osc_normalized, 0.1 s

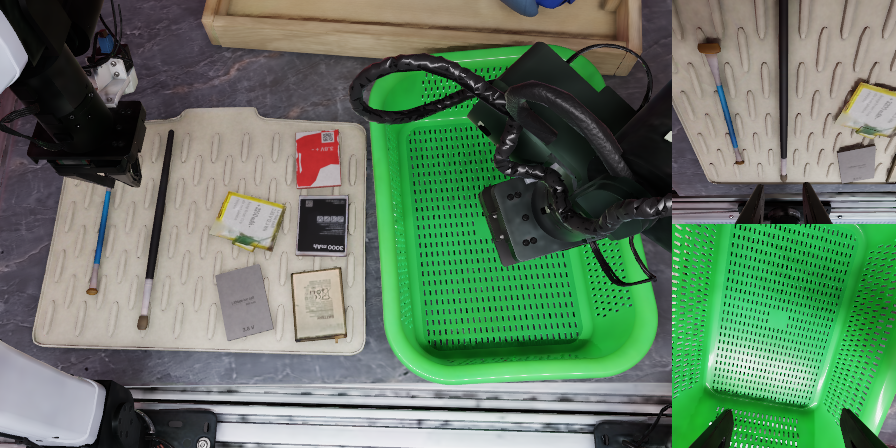R 210 -127 166, 24 2 -97, 29 -95 5, 72. L 274 303 127, -12 0 -99, -1 -100 0, 27. Camera 7 11 705, 34 9 -94, 3 -100 -8

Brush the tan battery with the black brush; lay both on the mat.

[0.000, 0.000, 0.000, 0.000, 0.000, 0.000, -0.51, -0.001, 0.000, 0.002, 0.000, 0.000, 0.000, 0.41]
